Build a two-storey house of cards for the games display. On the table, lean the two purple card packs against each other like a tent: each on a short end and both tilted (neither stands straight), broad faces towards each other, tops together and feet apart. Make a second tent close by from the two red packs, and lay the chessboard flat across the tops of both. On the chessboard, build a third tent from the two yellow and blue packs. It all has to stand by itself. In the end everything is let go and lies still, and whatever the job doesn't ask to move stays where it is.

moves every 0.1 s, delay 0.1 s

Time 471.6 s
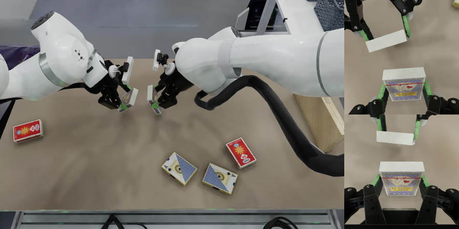C558 R485679382433574497498502600061e591576301 L463680381546589499482508402061e409566280

L511498503495494488490
L509499504497495489490
L506501504497495490490
L510499502496494489490
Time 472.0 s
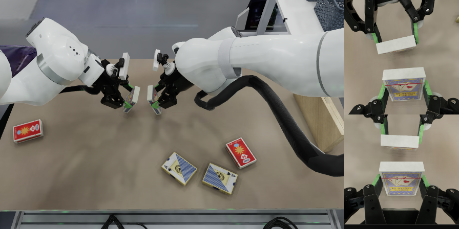C558 R485679382433574497498502600061e591576301 L467680382559581499492505400061e408568283

L507501502497495489490
L505502503497495489490
L507500502496494488490
L504502502498497493490
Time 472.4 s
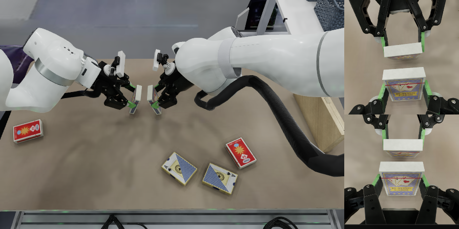C558 R485679382433574497498502600061e591576301 L469681383570571500500500400061e408569285

L503502502
L504499501
hold
hold
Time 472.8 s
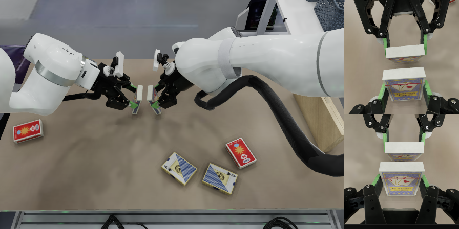C558 R485679382433574497498502600061e591576301 L470682383573569500501499400061e408570286

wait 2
R496503503501499501490 L503502501
R493506505 L505504501
R493506505 L506504501
R495506504502500500490 L504504502
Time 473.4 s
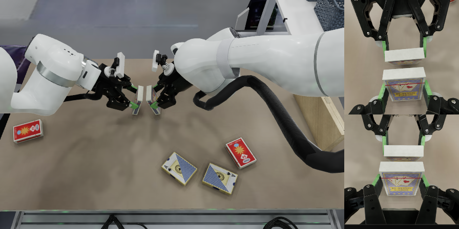C558 R483681383432574497497501600061e590578303 L471683383573569500501499400061e409570287

R497505503 L502503501501500499490
R498507502501500501490 L502504501
R499508502 L501504501
R500507502 L501504500
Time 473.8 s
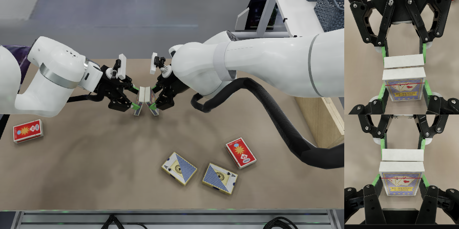C558 R483683383433574498496500600061e590579304 L471685383573568500501500400061e409571288

R498504501 L501504500
R498503501 L501503500
R499502501
R499502501
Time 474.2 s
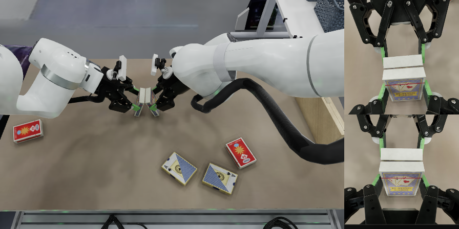C558 R483684383432573498496500600061e590580305 L472686383573568500501500400061e409571288

R499502501
R499502501
R499502501
R499502501
R500502501
R500502500
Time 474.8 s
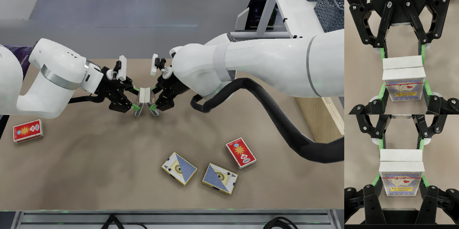C558 R482684383432573498496500600061e590580305 L472686383573568501501500400061e409571288

R501502500
R501502500
R501502500
R501502500
R500502500
R501502500501500499527 L500501500500500500527
R501502500501500499527 L500501500500500500527
R501502500501500499527 L500501500500500500527
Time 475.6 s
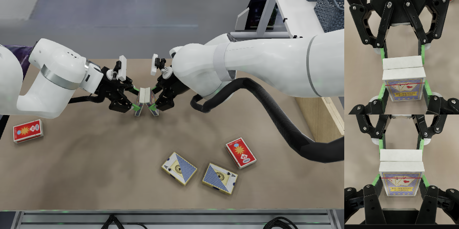C558 R482685384432573498496499600064e590580305 L472686383573568501501500400064e409571288

R500500500500500500520 L500499501500500500520
R510486500500500500511 L485485500500500501512
R522475499 L470473499499499502500
R529478493497504497500 L460474494498499506500
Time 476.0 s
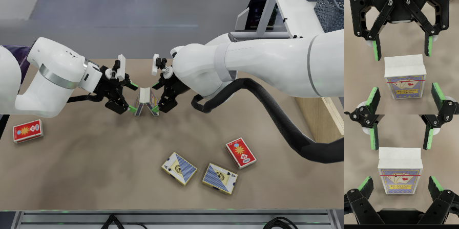C558 R485683384432573499497499600088e590579304 L469683384572569501502500400088e408570287

R526490487495507494500 L463485491497498511500
R517500486496506493500 L474496492497498512500
R521499486496507492500 L472497492498498511500
R528499484495509491500 L466500489497498512500
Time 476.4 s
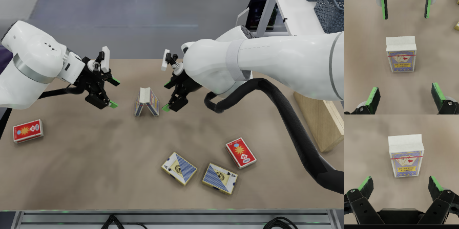C558 R495678380438579500507505600088e592571293 L453677381562579501505497400088e403565278

R529501481495508491500 L465501489497498512500
R526501481495508492500 L468500489498497513500
R528503481494509491500 L466503489498497514500
R525502484495508492500 L470504489498497512500
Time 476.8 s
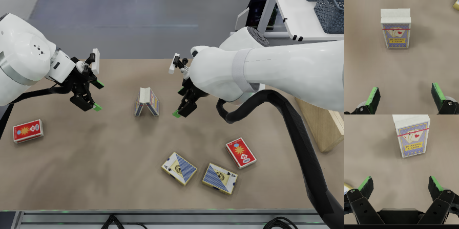C558 R505679373447585501519511598088e591566285 L441677378548588500509495400088e401563274

R524500482495509491500 L471502490497497512500
R526502482494510490500 L467504489497497514500
R524503485496507491500 L472503490498498512500
R521500485496508492500 L473502490498497513500
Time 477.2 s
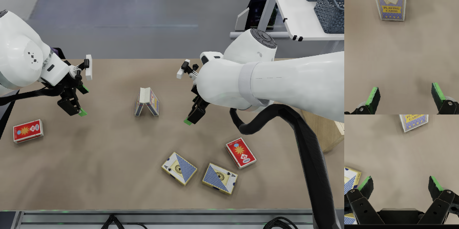C558 R516679367459591500533514593088e590562276 L428679374532595498513494401088e399562270

R525501483494511491500 L468504490497497515500
R522501486495508492500 L475502492498498512500
R519500486495508491500 L475500492498497512500
R523502484493511490500 L470502490497496516500
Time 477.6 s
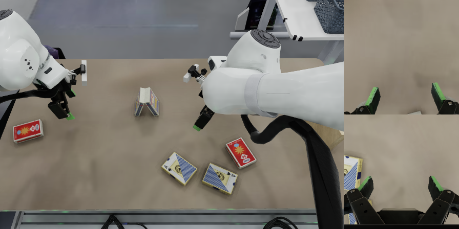C558 R524680360470595498548517586088e590560269 L417680370513599496519494402088e398561267

R530501481493512487500 L464502488496496519500
R527499482493512488500 L466501489496496518500
R525501483492513487500 L468500491497496518500
R524501485492513487500 L470500492497496519500
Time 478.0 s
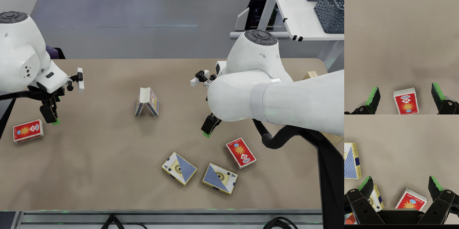C558 R534680353484598492563516576088e590559265 L404681366491599491525494403088e398561266

R522499487493512487500 L472500493497496519500
R520499487493512488500 L474500494497496519500
R520500488492513488500 L476500495497496518500
R518500490492513488500 L478499495497496518500
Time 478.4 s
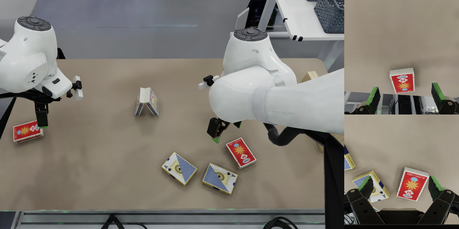C558 R543680347500598483579511561088e590559266 L393681363466593486531497405088e399561269

R515500492493512488500 L480499496498497512500
R514500493493511489500 L482499497499499507500
R508500496496506493500 L488498497
R506500497498503496500 L489499497
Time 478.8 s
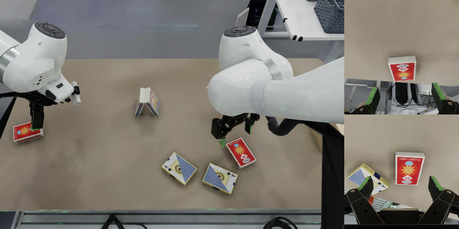C558 R549681344511595472589503546088e591560270 L386681361453586482535499406088e400562271

R508500494499503497500 L491499497
R508500494498503498500 L489500497
R507500497 L491500498
R506500496 L493500498
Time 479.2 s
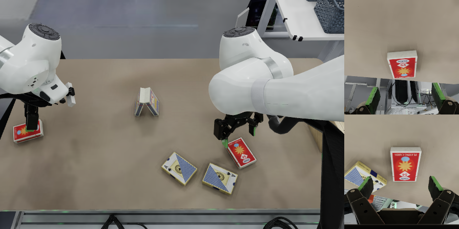C558 R552681343513594469590501543088e591560271 L383681360453586482535499406088e399562270

R505500495 L492500498
R505500495 L491500498
R505501496 L492500498
R505502497 L494500498
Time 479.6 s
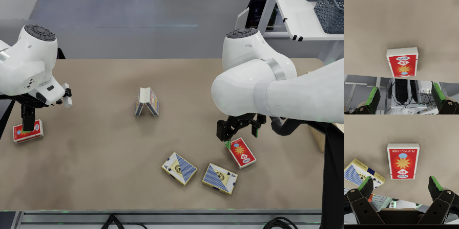C558 R554681341513594469590501543088e591560270 L380681359453586482535499406088e399562270

R504501498 L495501499
R501500498 L496500499
L497500500
hold
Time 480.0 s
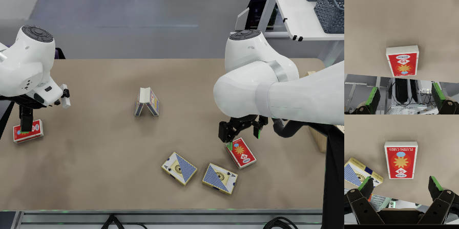C558 R555682341513594469590501543088e591560269 L379682359453586482535499406088e398562270

hold
hold
hold
hold
hold
